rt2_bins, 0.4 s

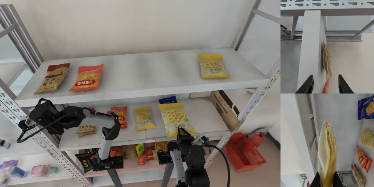R -18 -215 401, 100 4 -3, -3 5 -100, 21. L 86 441 571, 82 57 -4, 2 4 100, 45. Camera -421 8 1068, 72 -4 -69, -9 -100 -3

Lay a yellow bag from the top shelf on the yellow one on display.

0 165 123 118 128 136 134 203 128 128 128 128 128 128 132
